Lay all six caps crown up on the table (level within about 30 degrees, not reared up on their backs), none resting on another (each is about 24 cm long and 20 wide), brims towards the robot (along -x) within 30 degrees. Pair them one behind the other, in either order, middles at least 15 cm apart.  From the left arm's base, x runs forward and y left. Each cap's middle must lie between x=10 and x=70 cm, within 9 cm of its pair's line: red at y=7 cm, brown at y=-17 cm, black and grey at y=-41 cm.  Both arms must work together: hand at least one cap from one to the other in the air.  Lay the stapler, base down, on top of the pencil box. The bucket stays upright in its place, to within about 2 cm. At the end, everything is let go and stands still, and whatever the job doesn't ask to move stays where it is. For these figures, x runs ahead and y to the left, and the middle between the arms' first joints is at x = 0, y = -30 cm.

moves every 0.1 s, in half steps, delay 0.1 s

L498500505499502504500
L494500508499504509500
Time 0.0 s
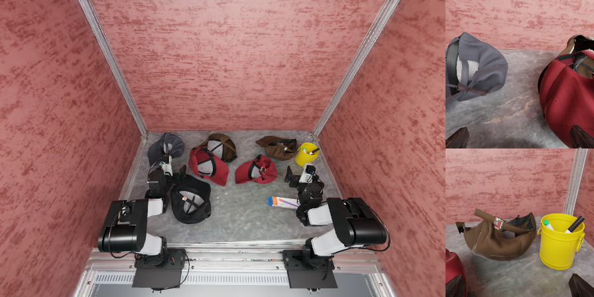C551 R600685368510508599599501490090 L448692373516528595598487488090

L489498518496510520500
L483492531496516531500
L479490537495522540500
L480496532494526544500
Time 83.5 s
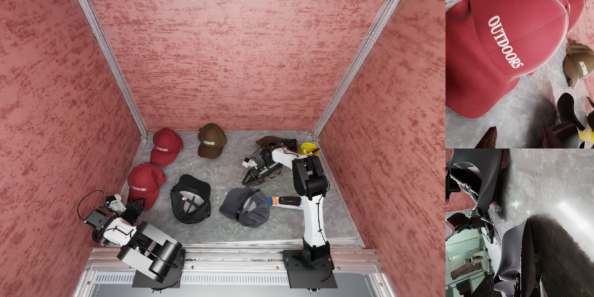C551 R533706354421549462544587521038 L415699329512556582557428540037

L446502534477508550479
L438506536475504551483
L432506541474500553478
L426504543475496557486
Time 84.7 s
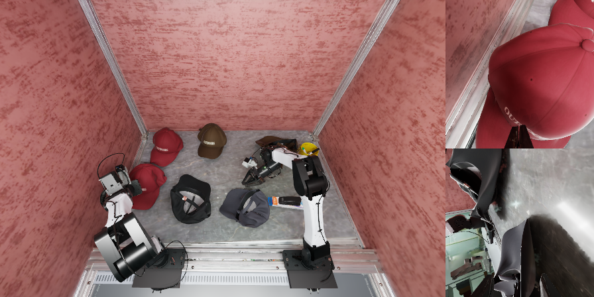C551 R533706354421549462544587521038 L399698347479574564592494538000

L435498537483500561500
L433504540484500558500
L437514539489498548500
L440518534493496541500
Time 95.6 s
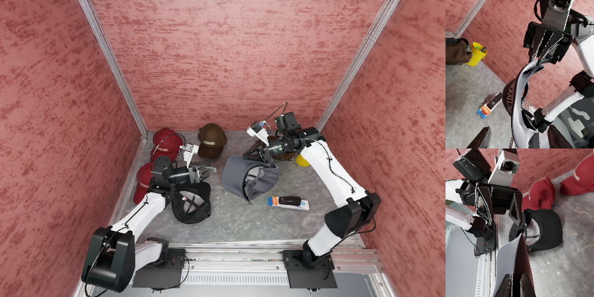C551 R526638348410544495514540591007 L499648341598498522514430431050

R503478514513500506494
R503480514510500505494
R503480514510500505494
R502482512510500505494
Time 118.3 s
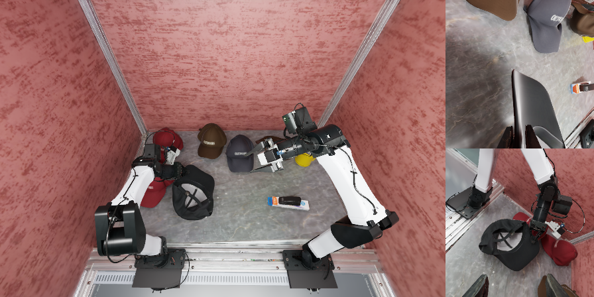C551 R525619328411545489464448578048 L466683357562568539578440482010

L534432499561524506492
L536426500565524505492
L535424498565524505492
L537422496567524504492
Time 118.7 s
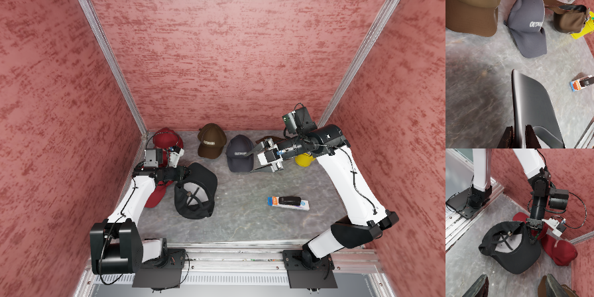C551 R525619328411545489464448578048 L470678356564561547577448464010

L534420495567524504492
L535416492569524504492
L535412490569524504492
L535408486571524503492
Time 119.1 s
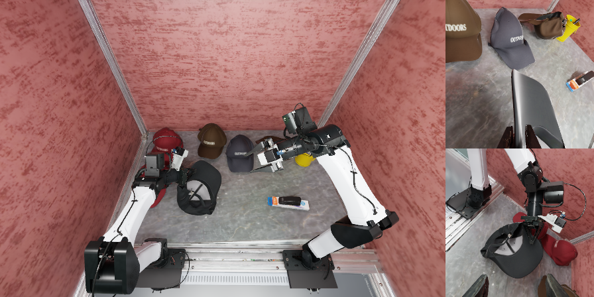C551 R525619328411545489464448578048 L475672353568550553573460444010

L535406484571524503492
L535406479571524503492
L535404477571524503492
L535404473573524502492
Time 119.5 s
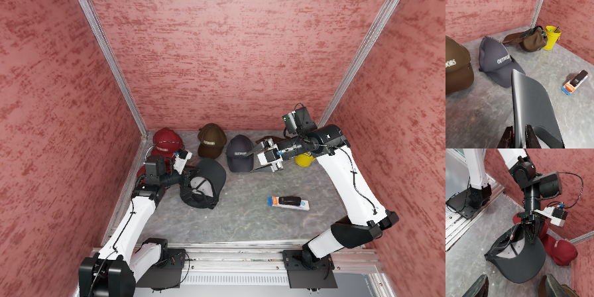C551 R525619328411545489464448578048 L481664350574537557566477428010

L532404470573522502492
L532406465573522502492
L532406464572522500492
L531410462574522500492
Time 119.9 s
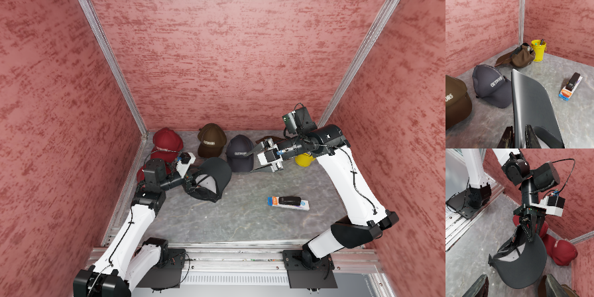C551 R525619328411545489464448578048 L487654344581521555556500417010

L529412460574520500492
L527414457574518500492
L526412453576518499492
L525416451575518497492
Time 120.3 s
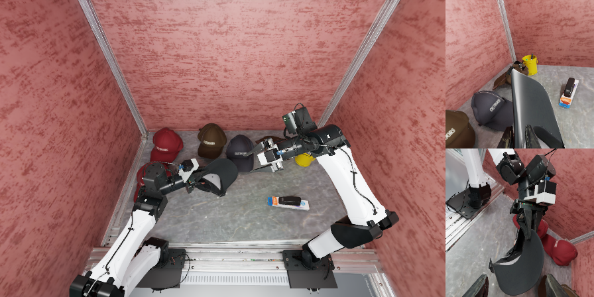C551 R525619328411545489464448578048 L492647339587508548546521414010

L523422450575518497492
L514434461560512496492
L510436463557508495492
L508440463556506496492
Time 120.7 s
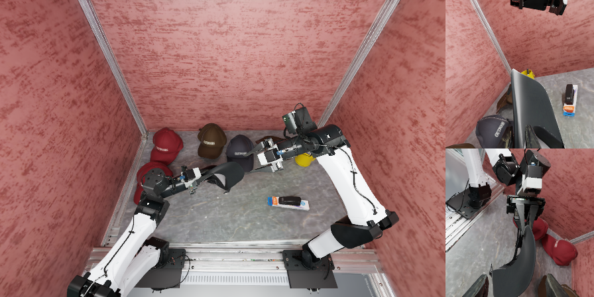C551 R525619328411545489464448578048 L497642333592497540538540417010

L508444463554506496492
L503448472547504494492
L500452475542502494492
L500456475540502494492
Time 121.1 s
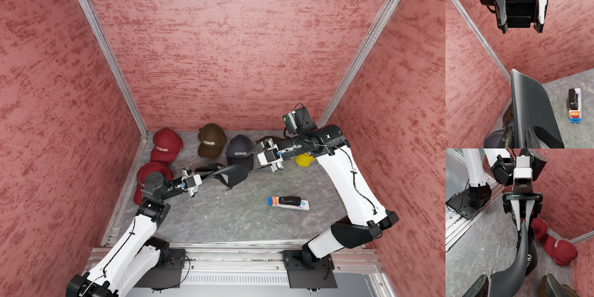C551 R525619328411545489464448578048 L499639329594490534534552422010

L502458474539502495492
L502458474536502494492
L500460477536500494492
L500462477536500494492
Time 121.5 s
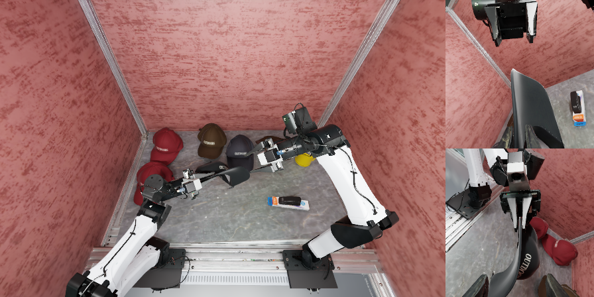C551 R525619328411545489464448578048 L500637327595487529531559426010

L496464482530498494492
L494466487526496495492
L492468490521496495492
L493470492520496495492
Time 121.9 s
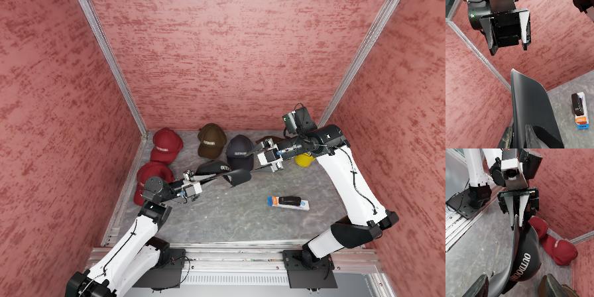C551 R525619328411545489464448578048 L501637325595485527530563428010

L493470492520496495492
L493472492520494495492
L494474494516494497492
L495480498511496496492
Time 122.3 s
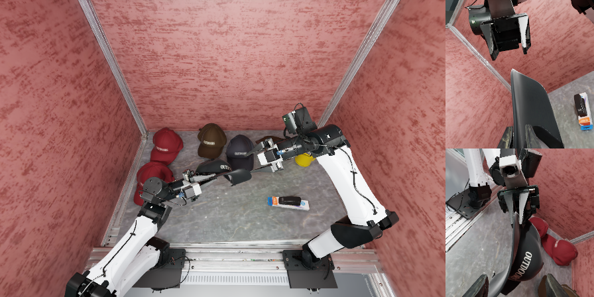C551 R525619328411545489464448578048 L500635324595483526530566432010

L497488503505496496492
L498494507
L498500507
L500502506
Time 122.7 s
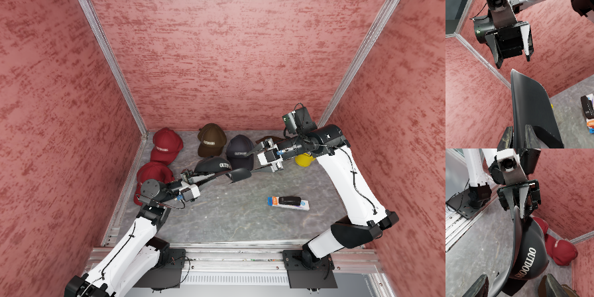C551 R525619328411545489464448578048 L500632323595480526532569436010

L499504504
L501504504
hold
hold
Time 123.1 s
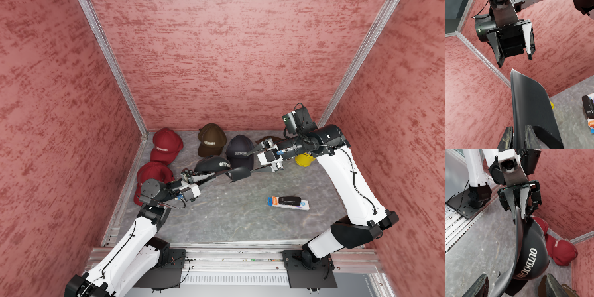C551 R525619328411545489464448578048 L500633324594480527533569436010

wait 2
R492504503498500501500 L499500498
R484508503497500499500 L501500496502500499492
R462518507494502500500
R446522510494504500500
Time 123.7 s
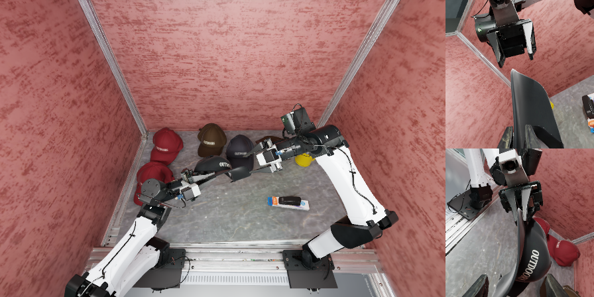C551 R524620327412545487464450579048 L500633324594480527533569435010

R456518513496506499500
R458506513503506501500
R460504514504506505500
R459510510503504503500
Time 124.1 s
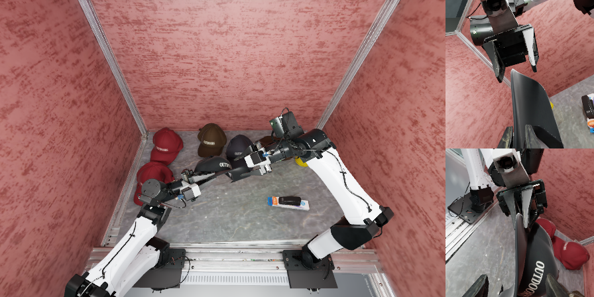C551 R517625327412546485463454581048 L500633324594480527533569435010

R472504512503506503500 L499496498
R477494512506506506500
R478496510506504506500
R479498505506502504500
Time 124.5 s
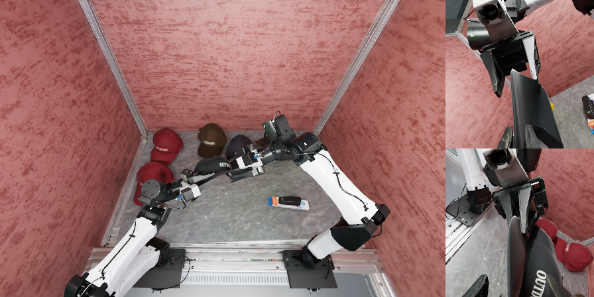C551 R512628327413546486463456582048 L500633324594480527533569436010

R480492505508502506500
R483492506508502506500
R483496506506502504500
R483496506506502504500
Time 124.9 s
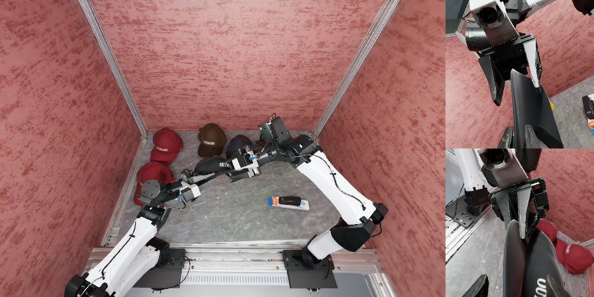C551 R509629327412546486463456582048 L500633324594479527533569436010

R487494505506502504460
R490496508506502504460
R494494508506502504471
R499500496503498501489 L502500495
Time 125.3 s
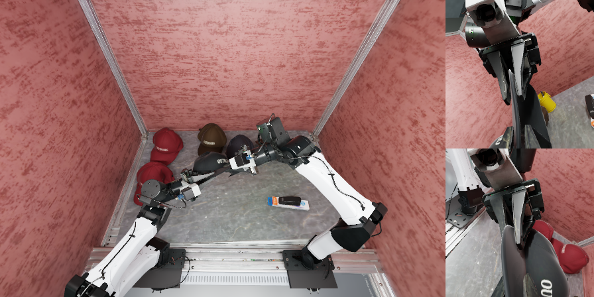C551 R507628329411545489466453581010 L500632325593479529535569437009

R502502493500498500491 L504502492
R501504491498498501491 L504502492
R501504491497498499491 L504502492
R501502491 L504502492
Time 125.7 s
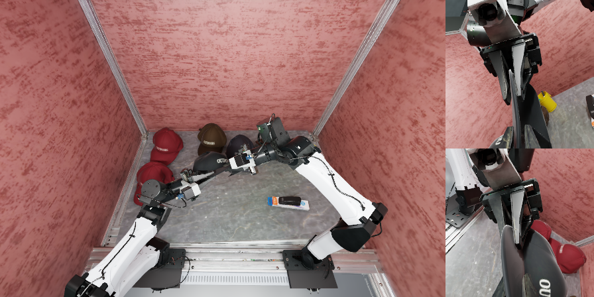C551 R507628329411545490466452581010 L500632325593479530536568436009

R500500494 L502500493
R500500494 L502500493
R500500494 L502500493
R500500494 L502500493
R500500494 L502500493
R500500494 L502500493
R500500494 L502500493
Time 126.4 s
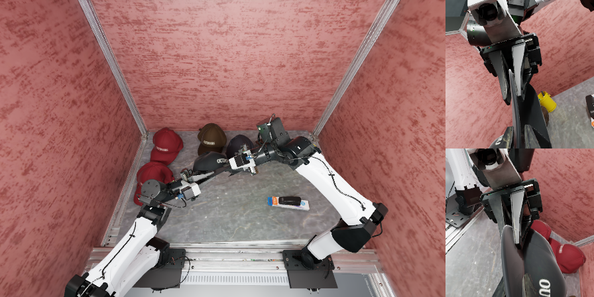C551 R507628329411545490467452581009 L499632325593479530536568436009

R502502493 L504500492
R502502495 L504502492
R502502495 L502502495
R502502495 L502502495
R501502496 L502502495
R501502496 L502502495
R501502496 L502502495501504502529
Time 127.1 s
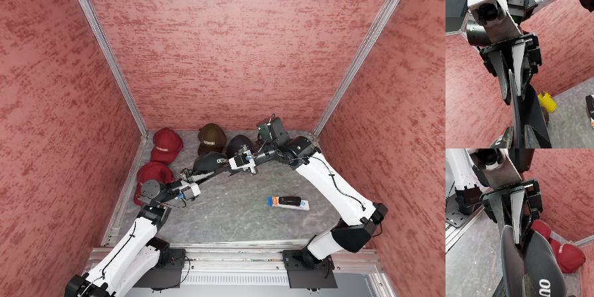C551 R507628329411545490467452581009 L499632325593479529536568436009

R501502496 L502502495501502502529
L499498504497496499521
R492482513511500509492 L491492529494482494500
R491480518514502510492 L489490536491478493500
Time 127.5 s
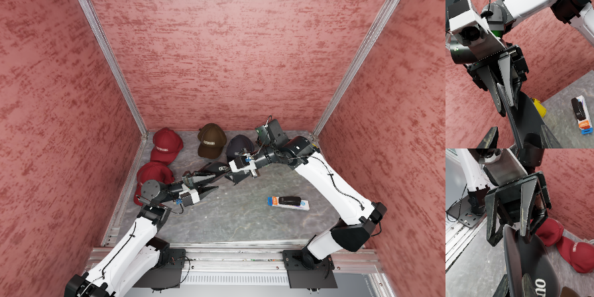C551 R508631326414548485463460584009 L501634319597482516524572436037

R491480518514502510492 L488490538491476493500
R491480518514502510492 L478494535491476493500
R493482517514502510492 L470500529491478493500
R494490515515504506492 L446508521487484494500
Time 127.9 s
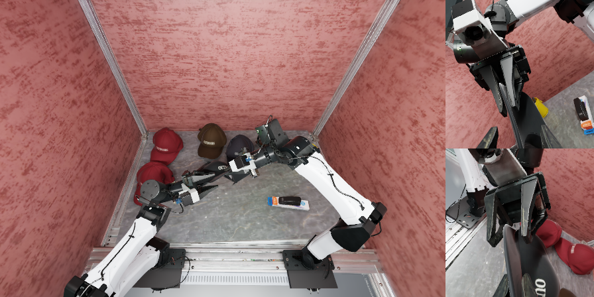C551 R508630326413547485463458583009 L500632320596481519527572436037

R498500513513506502492 L425520515483488495500
R501506510510506499492 L437524509482494496500
R507524508514510493492 L465520516473504497500
R510538505521514488492 L486510528465508497500
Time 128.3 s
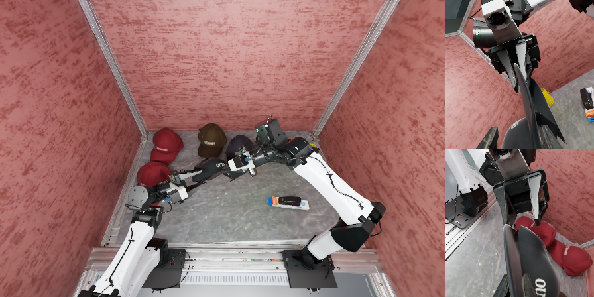C551 R506630327412545487464454581009 L490633322594481527532570436037

R515560507532522483492 L502510554453508497500
R520568514543526479492 L511506575444504498500
R524572521552530478492 L526506582441504499505
R525572529555532477492 L534514586437502503505
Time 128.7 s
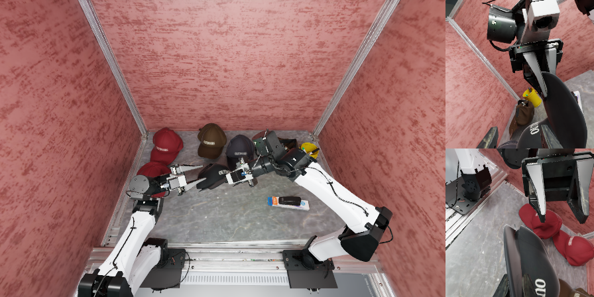C551 R508641324416554495463450578009 L491633329596487523526558423038

R527574535558532478492 L543522582434500506505
R528572539558532478492 L544530584434496510500
R528570539560532479492 L546536584435494514500
R528564537562530478492 L546542584436492518500
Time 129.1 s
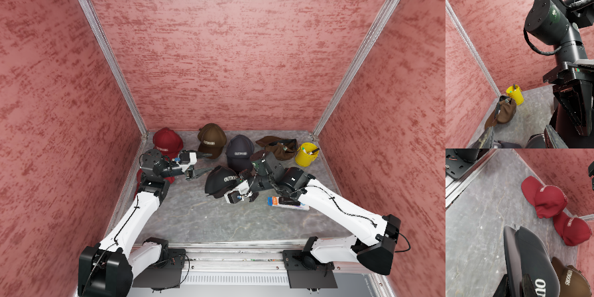C551 R511657322425564514461440570009 L499632339598496518518535408043

R525560536563530480492 L546544579435490520500
R524556538564528482492 L547546575436490522500
R524556538564530482492 L545544569436490524507
R524554538564532482492 L544544567437490526507
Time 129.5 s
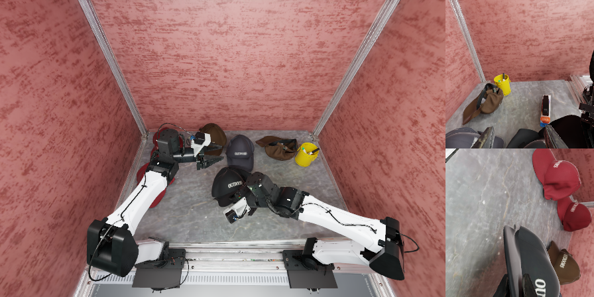C551 R514672320435568533455431556008 L507633350598508515514510402045

R526550538562534485492 L542542561438490528500
R529546541562534489492 L540540556438490528500
R530544545557536493492 L536542549436490529500
R528546543554534496492 L534544543434488529500
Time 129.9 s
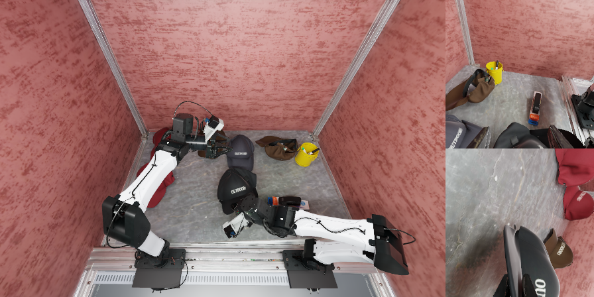C551 R517687319445566551449425542008 L515632359597521511514486402050

R523546541544530499492 L531546536432488530500
R519546538537528502492 L529548530432488530500
R513516538530524507492 L517550518447488525500
R509510533524520509492 L513552513449488524500
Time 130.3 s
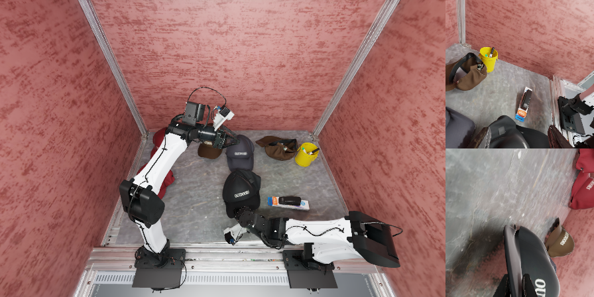C551 R520701320453561564447423534008 L521631364595532505517464408050

R510512528518516509492 L511552509449488524500
R514518523515516506492 L515542514458490521500
R517522518511514501492 L512548511460490520500
R523528511507512495492 L508550506463490521500
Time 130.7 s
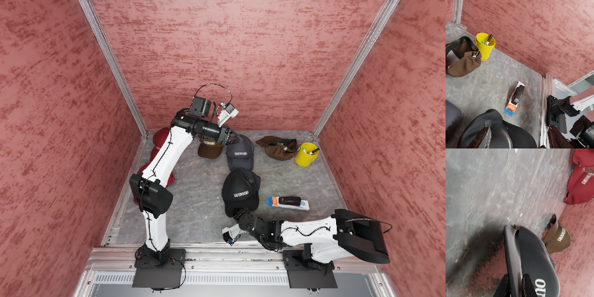C551 R519703322452555568452418531008 L524632365592538501521449416050

R526534508504512492492 L507546508467490520500
R530538507501510491492 L505544509472490518500
R534540501498510488523 L505544507476492517500
R539542495497510486523 L505544507478492516500
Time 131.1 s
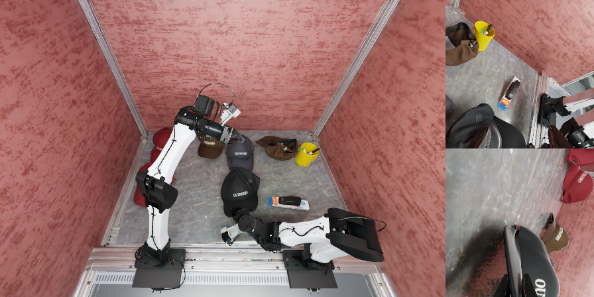C551 R518704322451552570455416530010 L525633365591542498525441423050

R540542493497510484517 L505540509480492515500
R536532494498510488500 L505542509479492514500
R532524500499512490500 L503540509481494513500
R531520504501512491500 L504540511486494513500
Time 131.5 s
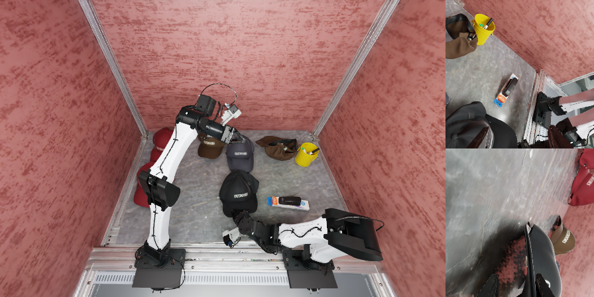C551 R519708320452556568451419532030 L526634365590544496527438427050

R530516507502512493500 L502538512489494512500
R529514509504512492500 L501538510491494511500
R529512509504512492500 L501536510491496511500
R527510510504512492500 L501536510491496511500
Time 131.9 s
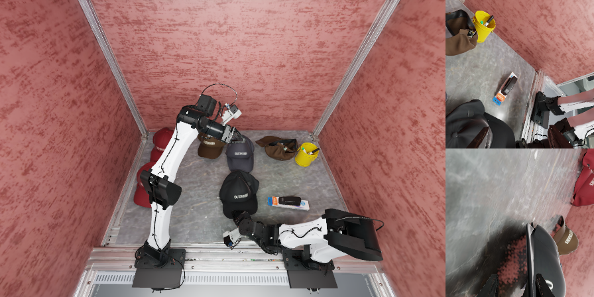C551 R520709319452557567451419533030 L526634365589545495529436429050

R525510510504510492500 L501532510493496509500
R518508509504508494500 L500524506496496506500
R511504507503504497500 L499512503
R506500504 L501500502
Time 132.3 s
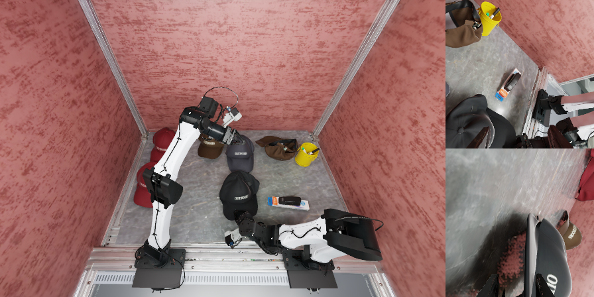C551 R523710320457557570450420534030 L526640366587549494533434433050

L500484500506500498500
L501480497507502495500
R498496501 L501482497505502496500
R498496501 L501488497
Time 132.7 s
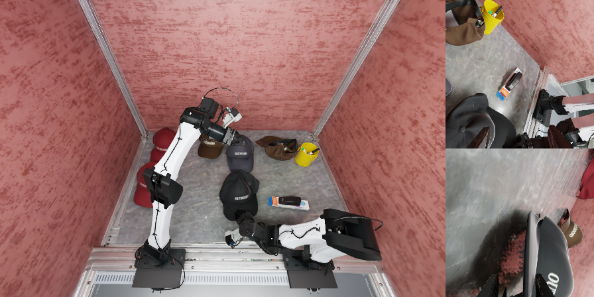C551 R524711320458557570450421534030 L526640366587549495534434433050

R498496501 L501490497
R498496501 L501494496
R497496499
R497496499 L499502496
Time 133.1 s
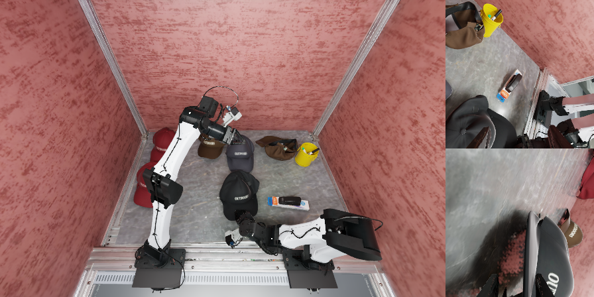C551 R524711320458557570450421534030 L526639367587549496533435432050

R496496499 L501502496
R507496483498500501510 L502504495494500502500
R516496467498500501510 L503506497491500503500
R524488458498502501506 L505506496489500504500
R530482458 L504512501487498505500
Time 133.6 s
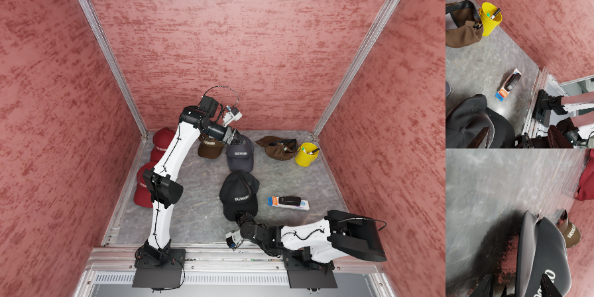C551 R524710318456557570450420533039 L526638366587549495533435432050

R530460488493516505500 L504524501485498505500
R529444511489528510500 L503528503485498505500
R522446522487530511500 L504524505487498505500
R517450536484536516500 L505522507489498504500
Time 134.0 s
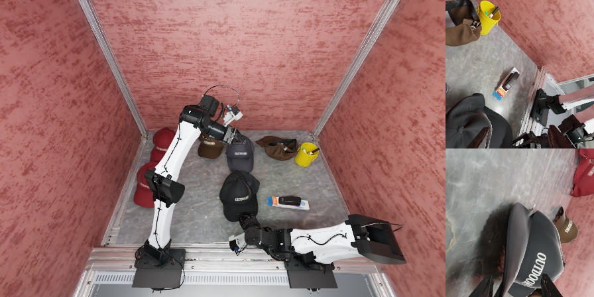C551 R527702314456556570456419537040 L526637365587549494533434433050

R518462547481540517500 L503520508491498503500
R523466553479544520500 L502516506492498503500
R516464554479544526500 L501508502
R515464550479542531500
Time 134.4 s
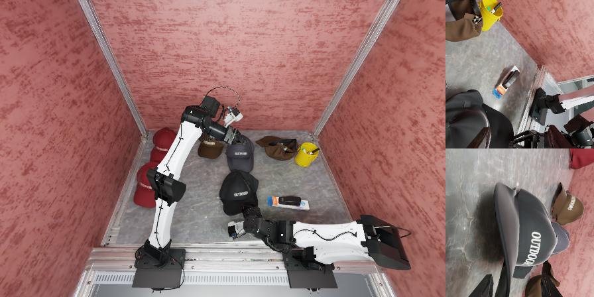C551 R530695322466557574472418550040 L527639366586550493535431436050

R515466550478542533500
R517466549480542534500
R516466547481542536500
R518468547481542536500
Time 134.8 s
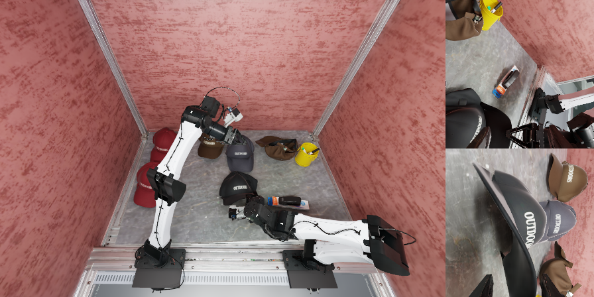C551 R534690331474559577497420560040 L527639366586550493535431437050

R519468548481542536500
R521470548483542536500
R521472548483544536500
R525476547485544535500
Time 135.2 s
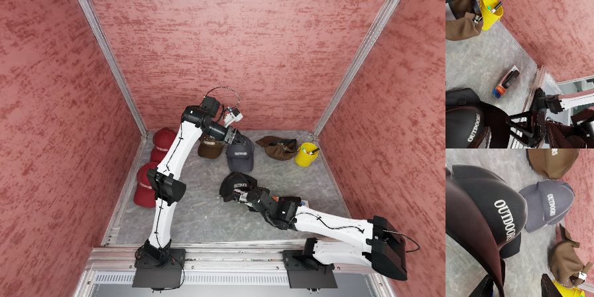C551 R539685339481560578524426563040 L527639366586550493535431437050

R525476547485544535500
R527476548487544536500
R527476548487546536500
R529478547489546536500
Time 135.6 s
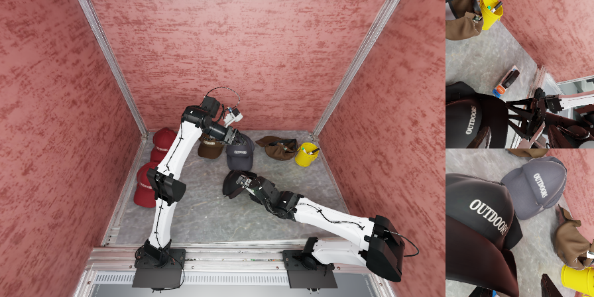C551 R545682347490562578549435558040 L527640366586550493535431437050

R528480545489546536500
R530482545489546536500
R532484544491548535500
R532486544491548535500
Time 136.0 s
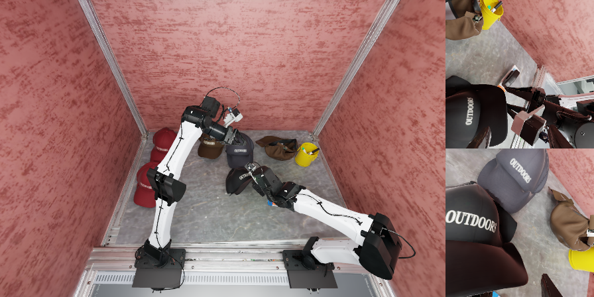C551 R551679354499564576571447546040 L527640366586550493535431437050

R533488541493548534500
R533492541493550534500
R533494541495550534500
R533496541495550534500
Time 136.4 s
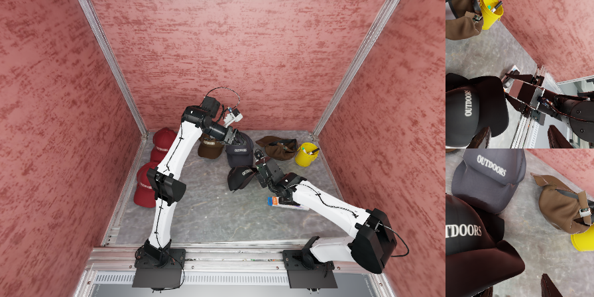C551 R558678360508567574587459528040 L527640366586550493535431437050

R533496541495550534500
R533498539495552534500
R531498540497552533500
R531502540496552531500
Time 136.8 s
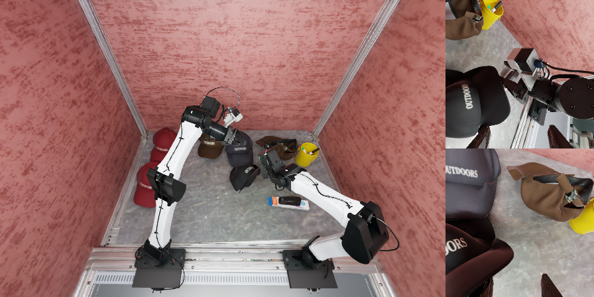C551 R564678367516570570596472505040 L527640366586550493535431437050

R532504538496552531500
R532506538496552531500
R532506538496552531500
R530506538496552531500
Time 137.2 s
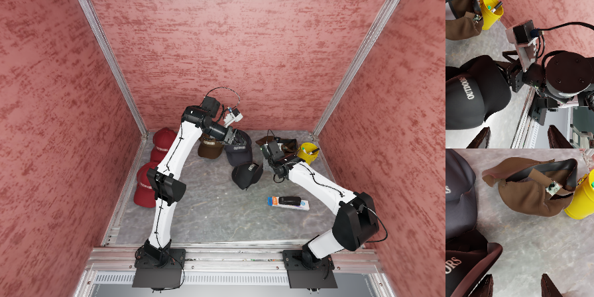C551 R570678373524573564597485481040 L527640366586550493535431437050

R530508536498552532500
R529508534498552532500
R530510532497552533500
R531508534496552531500
